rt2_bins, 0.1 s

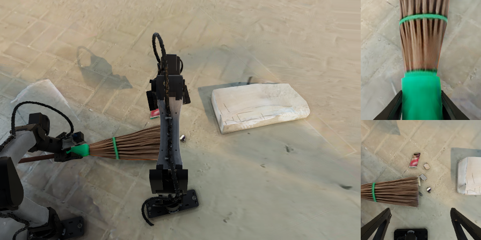R 279 -271 308, 46 -2 -89, -1 -100 2, 93. L 275 102 87, 3 -59 -81, -100 2 -5, 52. Camera -259 -182 1061, 51 -13 -85, -24 -97 1

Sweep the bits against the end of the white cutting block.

0 128 128 128 128 128 128 0 123 117 128 128 128 131 128
